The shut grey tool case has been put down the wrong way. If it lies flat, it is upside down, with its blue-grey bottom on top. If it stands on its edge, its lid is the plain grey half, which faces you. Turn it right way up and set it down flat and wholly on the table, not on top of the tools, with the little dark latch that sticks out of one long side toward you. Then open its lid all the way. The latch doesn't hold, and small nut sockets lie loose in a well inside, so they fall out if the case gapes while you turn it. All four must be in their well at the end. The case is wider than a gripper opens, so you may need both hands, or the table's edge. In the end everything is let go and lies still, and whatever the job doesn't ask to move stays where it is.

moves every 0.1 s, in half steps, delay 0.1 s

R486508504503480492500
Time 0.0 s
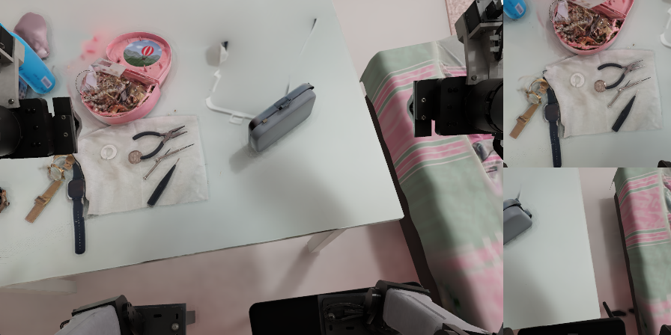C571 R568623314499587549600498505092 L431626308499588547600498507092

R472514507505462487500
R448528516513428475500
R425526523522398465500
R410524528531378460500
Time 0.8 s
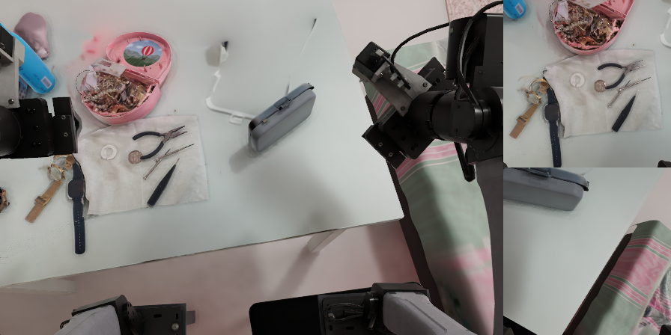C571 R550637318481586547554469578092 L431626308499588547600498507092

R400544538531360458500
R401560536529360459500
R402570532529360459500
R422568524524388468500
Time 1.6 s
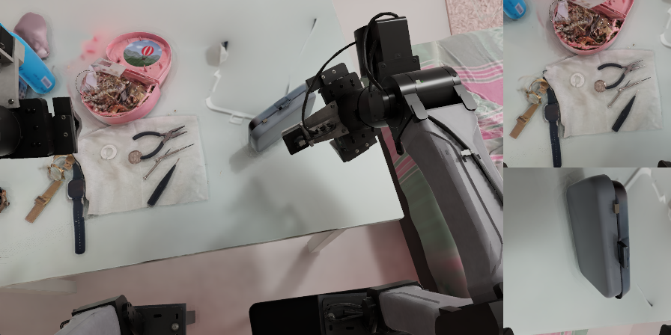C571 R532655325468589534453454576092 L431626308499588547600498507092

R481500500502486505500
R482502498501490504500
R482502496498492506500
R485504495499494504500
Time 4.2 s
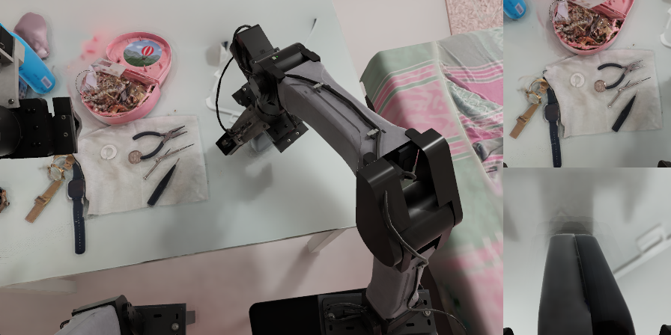C571 R510683335497598518436484575081 L431626308499588547600498507092

R518504510505508491488
R518502508503508491500
R519502506503508491500
R521502507503508491500
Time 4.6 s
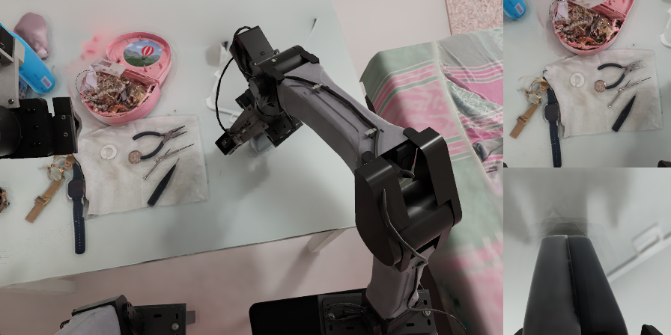C571 R510683336497598520437483576069 L431626308499588547600498507092

R518502504501506492500
R514502503500504494500
R510502501
R506500502
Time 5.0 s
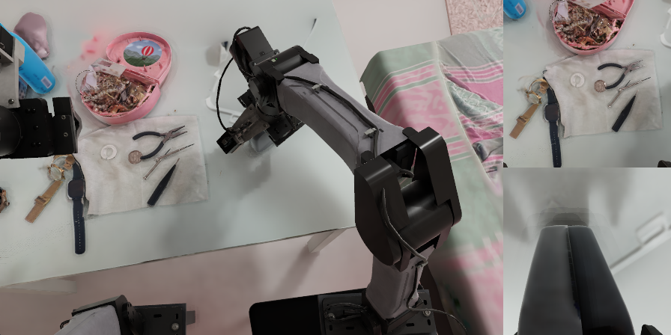C571 R512684336501598521438484577069 L431626308499588547600498507092

hold
hold
hold
R498498499499500502460
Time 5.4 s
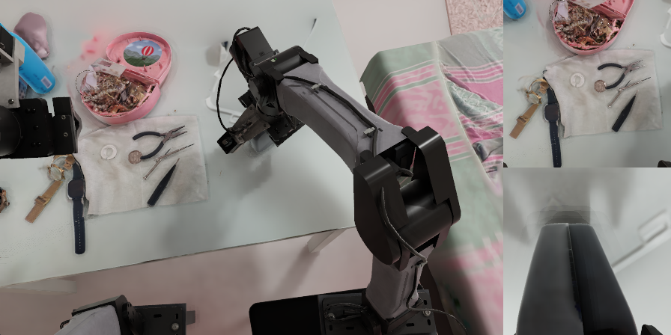C571 R512684336501598521438484577069 L431626308499588547600498507092

R498498499499500502460
R498498499499500502460
R495496502501498503463
R494496504501498503463
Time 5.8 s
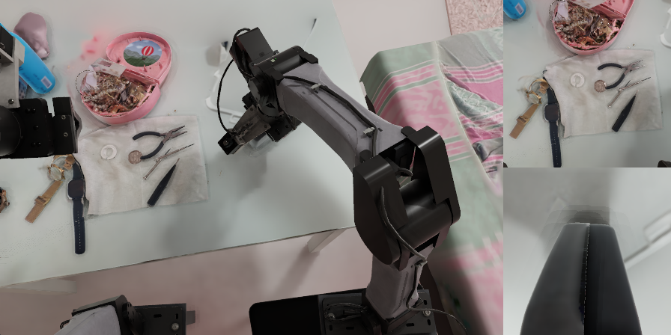C571 R512684336502598520438485577038 L431626308499588547600498507092

R494496504503498503463
R495474502
R495452502
R494432506502524507490
R492414512504548514490
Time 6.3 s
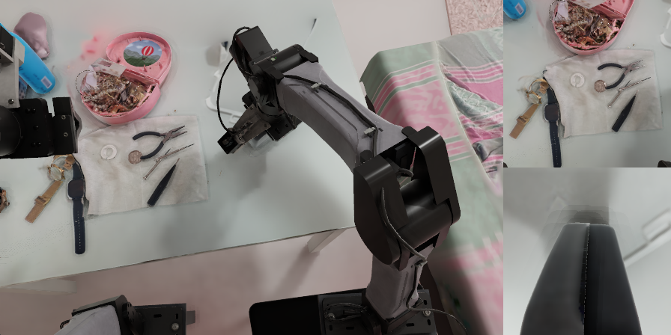C571 R512681337502598521440484578038 L431626308499588547600498507092

R497424514504592525490
R502442511501624534490
R512458508496648543490
R514460513498660550490
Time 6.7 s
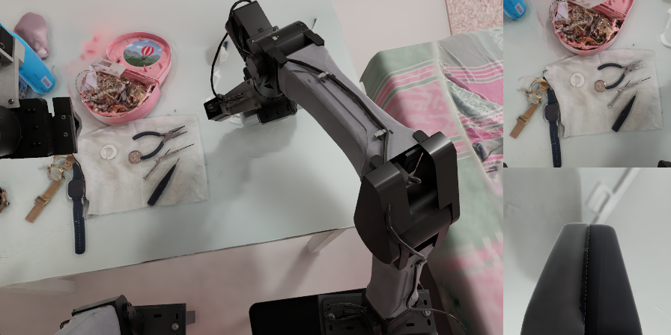C571 R510671340499597524486476596038 L431626308499588547600498507092

R523462519498664556490
R526462522500666561490
R530460519504664567490
R530458512507664572490
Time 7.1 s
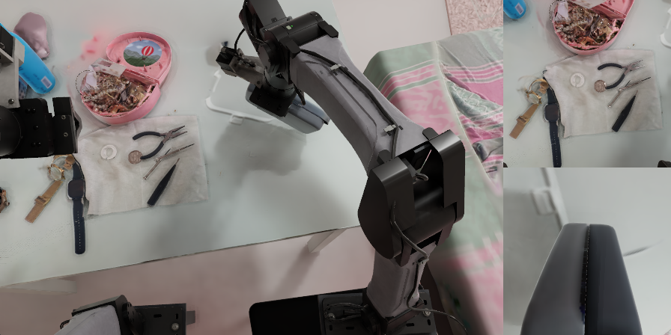C571 R515671343497597523564485575038 L431626308499588547600498507092

R529452508513660579490
R527440514522658584490
R522434516528656590490
R519438517531654593490
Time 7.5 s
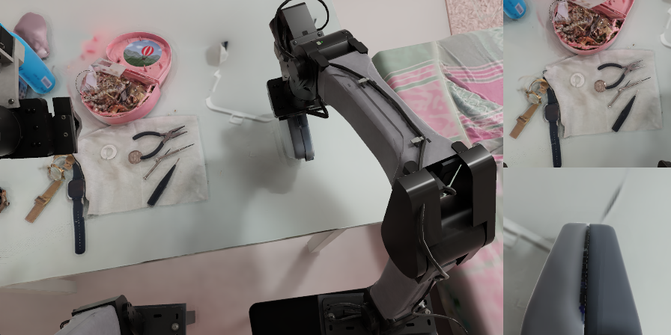C571 R523673339490595529599508506038 L431626308499588547600498507092

R516444516534650598490
R511448517536648603490
R506456519541644607490
R503462522547642609490
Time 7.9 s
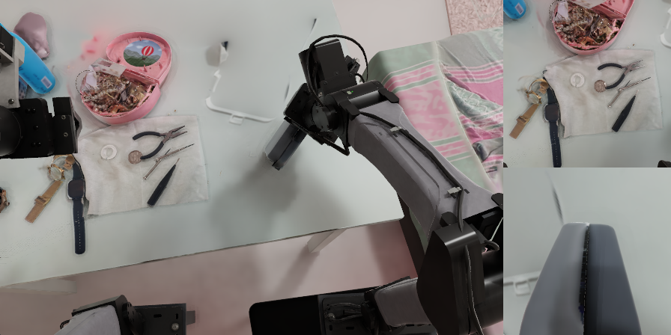C571 R528677333484588544569542441038 L431626308499588547600498507092

R497474533550618595490
R496484541547596579490
R489498549543562553490
R493512546537538534490
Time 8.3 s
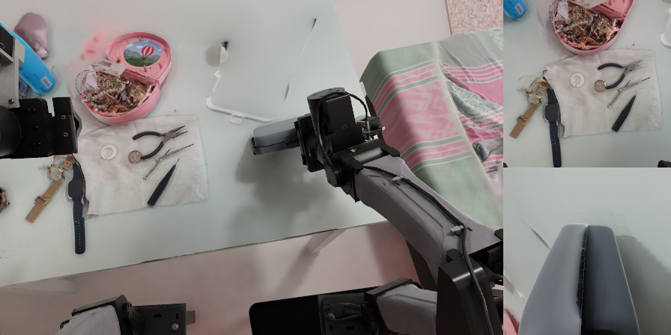C571 R529684331483577561513563424038 L431626308499588547600498507092

R496506543531522519490
R501502534526514509490
R504498520518510504490
R502496511512506502490
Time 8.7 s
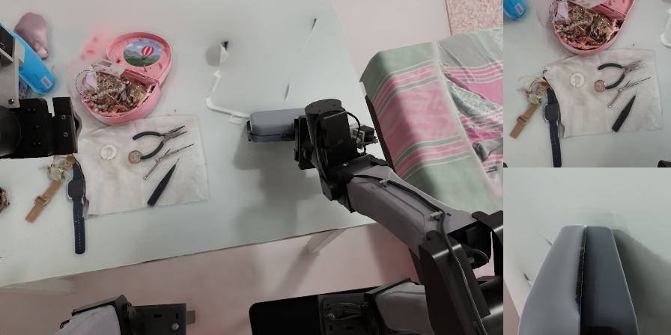C571 R528686336483569570503572430038 L431626308499588547600498507092

R502496505508506501490
R503496503508504501490
R503496503508504501490
R503496503508504503490
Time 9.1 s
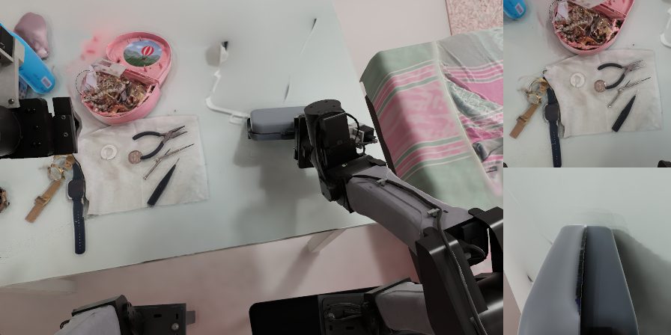C571 R528686337483568571503572431038 L431626308499588547600498507092

R503496503506504502490
R503496503
R501496503
R501496503
